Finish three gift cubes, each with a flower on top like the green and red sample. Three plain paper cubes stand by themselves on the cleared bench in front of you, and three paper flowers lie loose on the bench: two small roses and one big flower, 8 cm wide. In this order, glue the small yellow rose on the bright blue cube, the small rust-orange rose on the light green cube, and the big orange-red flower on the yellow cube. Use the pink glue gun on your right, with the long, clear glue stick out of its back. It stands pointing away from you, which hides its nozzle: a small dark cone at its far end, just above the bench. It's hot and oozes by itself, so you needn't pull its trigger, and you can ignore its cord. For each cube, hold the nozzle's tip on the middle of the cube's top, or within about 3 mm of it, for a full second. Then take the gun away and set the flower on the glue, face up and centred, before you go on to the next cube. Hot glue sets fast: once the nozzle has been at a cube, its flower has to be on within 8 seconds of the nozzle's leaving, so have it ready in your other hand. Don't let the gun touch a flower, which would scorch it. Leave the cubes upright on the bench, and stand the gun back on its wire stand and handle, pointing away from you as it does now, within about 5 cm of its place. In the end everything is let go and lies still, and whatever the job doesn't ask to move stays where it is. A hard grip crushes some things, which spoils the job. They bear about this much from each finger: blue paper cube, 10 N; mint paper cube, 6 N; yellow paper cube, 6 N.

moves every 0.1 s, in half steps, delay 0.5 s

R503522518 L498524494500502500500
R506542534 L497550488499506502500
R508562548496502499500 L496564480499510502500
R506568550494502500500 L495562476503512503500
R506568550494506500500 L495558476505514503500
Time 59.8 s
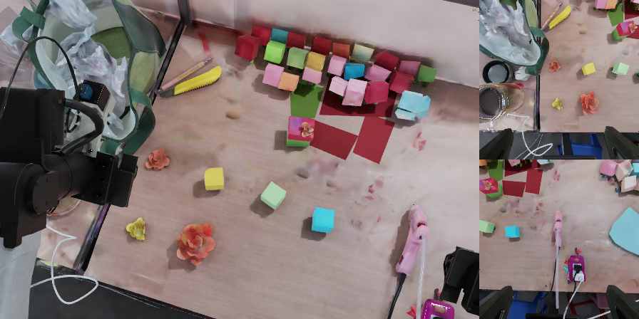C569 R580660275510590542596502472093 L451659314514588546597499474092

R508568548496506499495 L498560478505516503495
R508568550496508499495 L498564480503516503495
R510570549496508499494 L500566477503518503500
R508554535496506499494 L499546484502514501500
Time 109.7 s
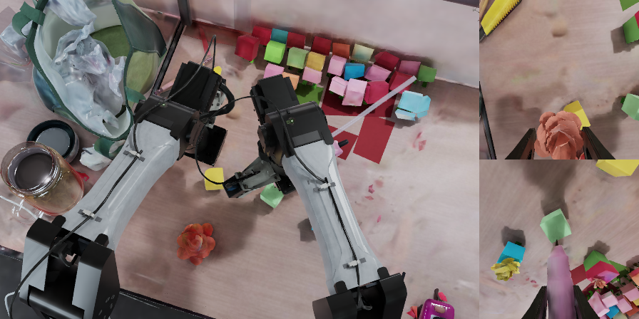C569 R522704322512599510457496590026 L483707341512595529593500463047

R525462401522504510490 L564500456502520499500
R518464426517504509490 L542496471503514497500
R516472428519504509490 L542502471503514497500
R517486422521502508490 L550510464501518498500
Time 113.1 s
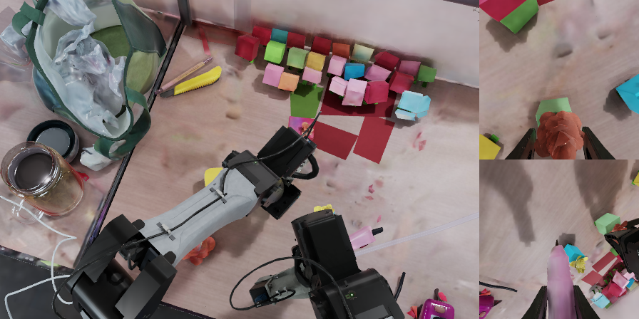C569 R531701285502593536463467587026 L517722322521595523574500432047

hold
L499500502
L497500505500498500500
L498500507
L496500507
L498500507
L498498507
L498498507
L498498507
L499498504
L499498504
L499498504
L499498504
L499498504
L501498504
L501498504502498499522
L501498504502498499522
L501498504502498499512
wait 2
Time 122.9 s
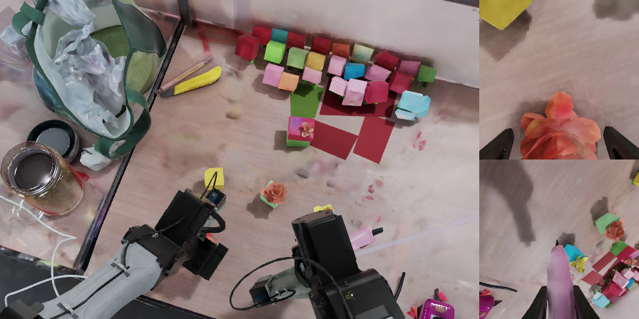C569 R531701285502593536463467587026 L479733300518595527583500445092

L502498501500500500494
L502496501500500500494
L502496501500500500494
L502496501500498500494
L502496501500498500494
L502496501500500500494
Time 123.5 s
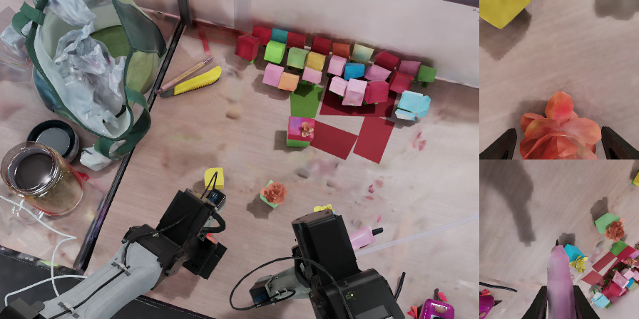C569 R531701285502593536463467587026 L479733300518595527583500445083

L502496501500500500494
L502496501500500500494
L502496501500500500494
L502496501500500500494
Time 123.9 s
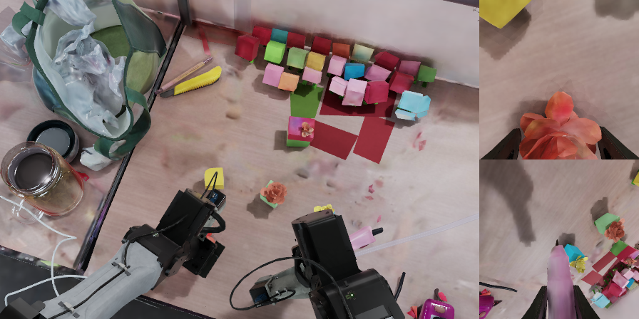C569 R531701285502593536463467587026 L479733300518595527583500445074

L502496501500498500494
L502496501500498500494
L502496501500500500494
L502496501500500500495
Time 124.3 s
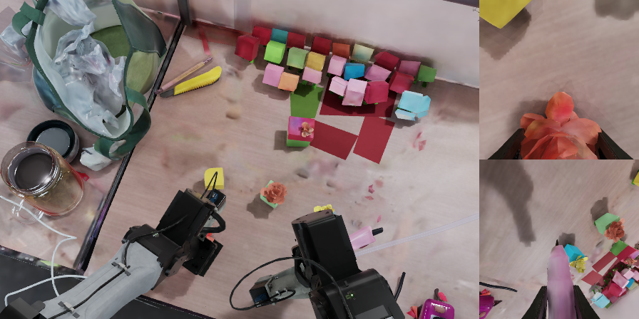C569 R531701285502593536463467587026 L479733300518595527583500445066

L502496501500500500495
L507468510505498496507
L514440519510498493500
L514436521510500493500
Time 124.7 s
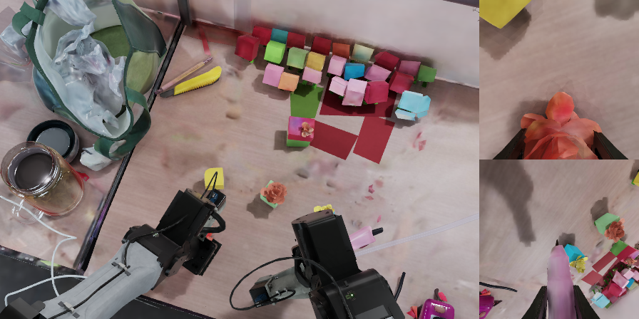C569 R531701285502593536463467587026 L479733300518595527583500445062

L518414524514498492500
L508406512509498495500
L507402510509496495500
R497460509509500502490 L491386519509484495500
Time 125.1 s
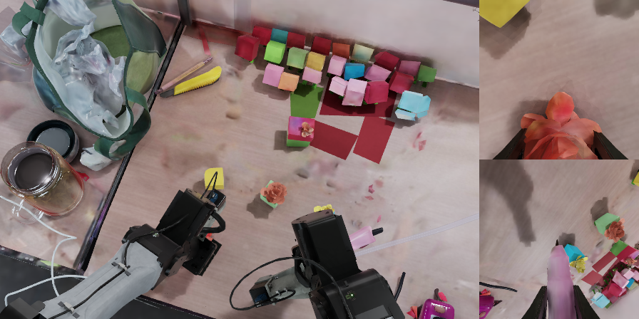C569 R531701285502593536463467587026 L478732299517595526583500445062

R492418521518500505490 L471376521505470496500
R476410545518500505490 L455386530507462496500
R460416568516500506490 L447404539509460495500
R454446570507500502490 L441428534506464500500
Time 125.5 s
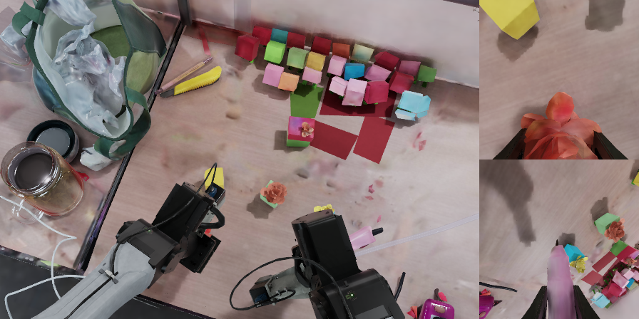C569 R531701285502593536463467587026 L479721300518594527583500445062

R452486570 L439440533504466501500
R450500571493502498490 L439446535504466501500
R449502575495502497490 L435450534502466501500
R465500556 L457464523502476501500
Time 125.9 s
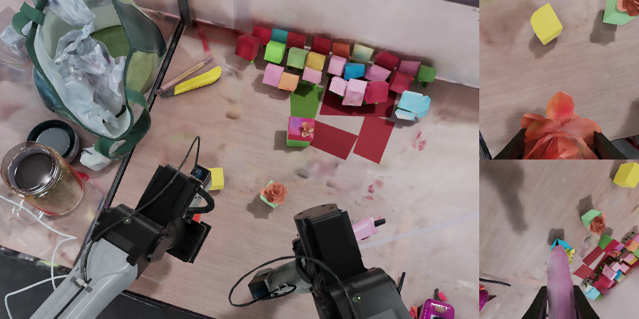C569 R528689290499590544464458583026 L473706303515595528591498458062

R464502554497502497490 L454464528503476503500
R460500562496502495490 L447460532503474503500
R448504578496502495490 L433452541503468503500
R464508554496502495490 L452460529503478503500
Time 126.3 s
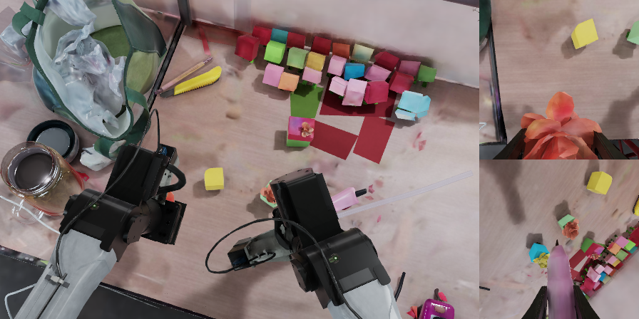C569 R520689302499591542463461584026 L462699307509595530597498475062

R463512553496502495490 L456466528503484503500
R461510559496502495490 L452468529502486501500
R447514576497502497490 L442466536502484501500
R463518553495502497490 L462472526502492501500
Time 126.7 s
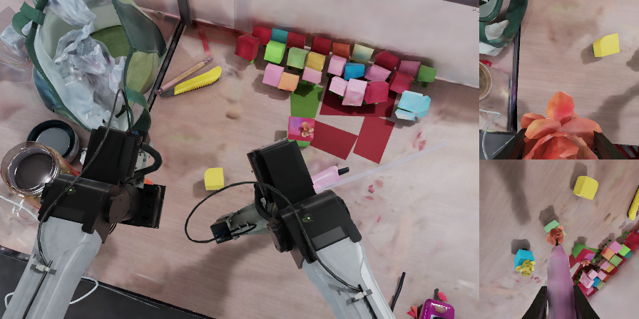C569 R514689311500592539463463585026 L454695312505595530599499489062

R463530544 L480488518
R464528540 L493500512
R459532543 L496504514
R466536533 L498504513
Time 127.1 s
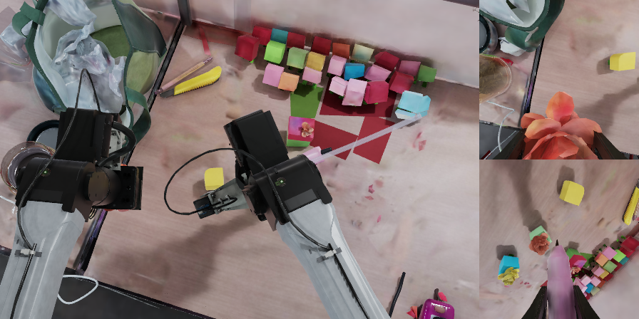C569 R507690320501593537462466586026 L445692317501595530600499500062

R475538520 L500508506
R483534511 L501510504
R485530506 L502514499
R487534506 L503516497
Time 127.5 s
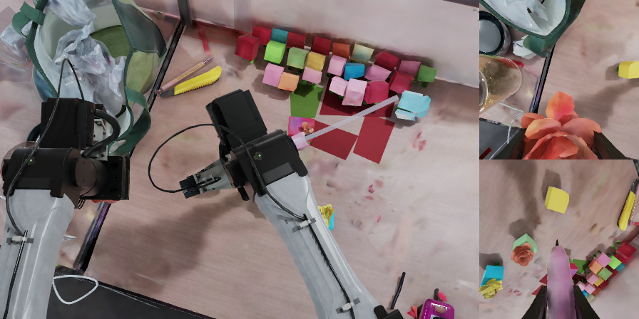C569 R502694327500593537463466586026 L442692320500595531600500501062

R492542500496502493490 L503514495
R493540498496502493490 L503510497
R492542500496502495490 L503506497
R493546498496500495490 L503506497
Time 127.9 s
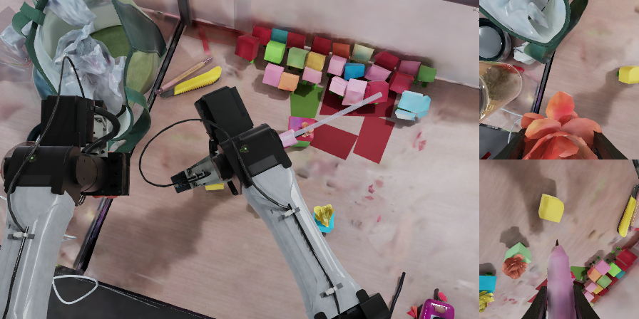C569 R499697330500593537463465586026 L442692321500595532600500500062

R493540498496500495490 L503506497
R496530495496500493490 L503506497
R495518497 L503506495
R498518499 L503506495
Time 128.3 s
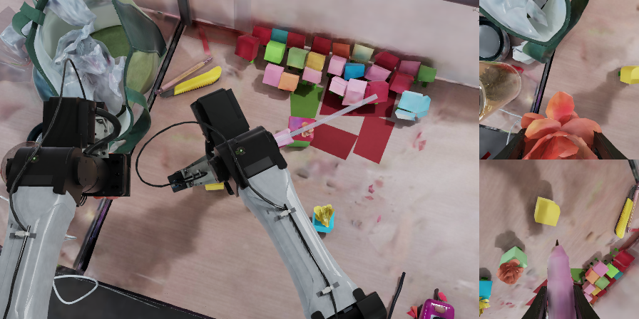C569 R498699330500593537463465586026 L442694321500595532600500500062

R498518501 L503502497
R498518501 L503502497
R498518501 L503502497
R498518501
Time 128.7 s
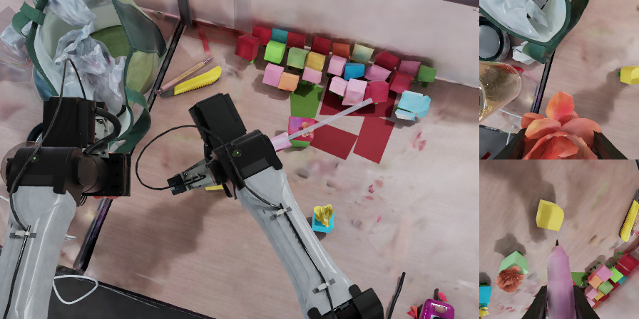C569 R497702330501593537463466586026 L442694321500595532600500500062

R498518499
R498518501
R498518501
R498516501
R498516501
R498518501
R490528501 L502504506
R484538501495498497490 L503510510
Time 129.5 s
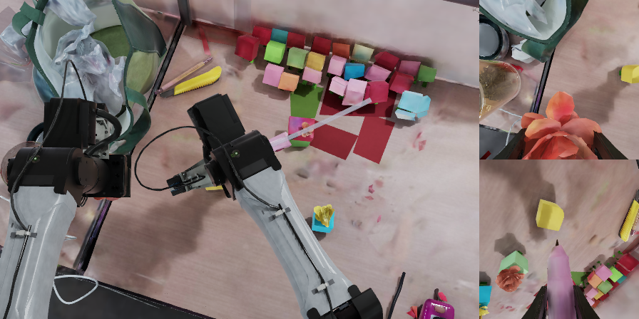C569 R497702330502593537463466586026 L442694321500595531600500500062

R482544501495498497490 L503514512
R481546499493498496490 L505516509
R485544498493498496490 L505514509
R485540500495498497490 L505512509498502501500
R487530500 L504510507
R490528501 L504510507
R493536498493498496490 L504510507
R496534499493498496490 L504512507
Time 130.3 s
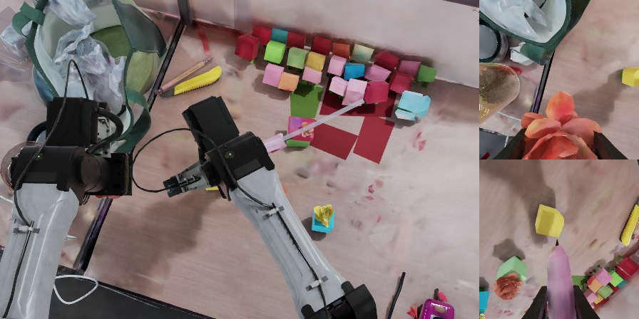C569 R495706330502593536461467586026 L443696322500595532600500500062

R494534500495498497490 L504510505
R494524500 L503508503
R496518499 L503504503
R497518497 L502504501
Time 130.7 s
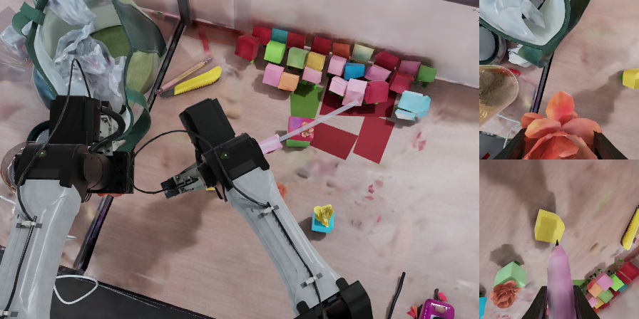C569 R494707330501593537461467586026 L443697323500595531600500500062

R497518497 L502504501
R497518497 L502504501
R497518497 L502504501
R497518497 L502504501
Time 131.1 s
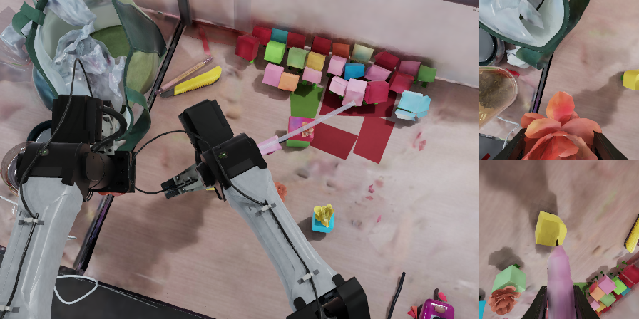C569 R494709331502593536461468586026 L443698324500595531600500500062

R497518497 L501504502
R497518497
R497518497
R497518497
R497518497
R497518497
R497518497
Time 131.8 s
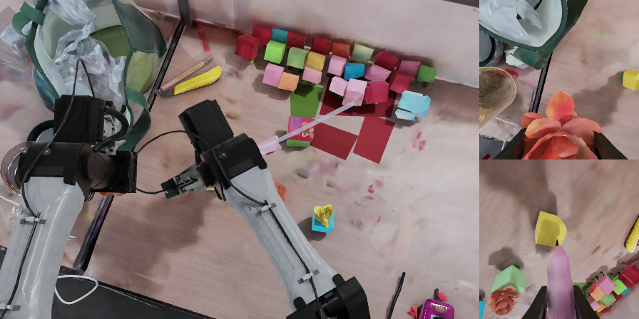C569 R494710331502593536461468586026 L444699324500595531600500499062

R497518497
R497516497
R497514497
R498510499
R498510499
R498510499
R498510499
R498508499
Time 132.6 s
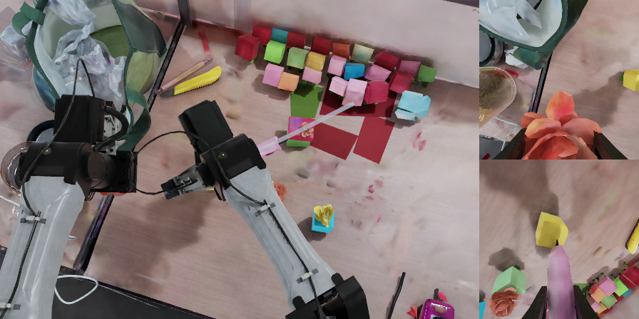C569 R494710331502594535461468586026 L444699324500595531600500500062

R498508499
R499504498
hold
hold
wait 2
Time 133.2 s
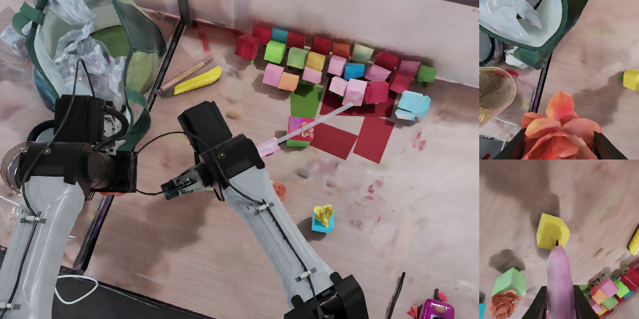C569 R493711330502594535460469586026 L444699324500595531600500500062

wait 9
R498470501502500501490
R497440503507500504490
R494410508512500507490
R492404515517500509490
R513396517515500508490
R540398507507500504490
R535406513510500505490
R552422520512502507490 L511498516500504500500
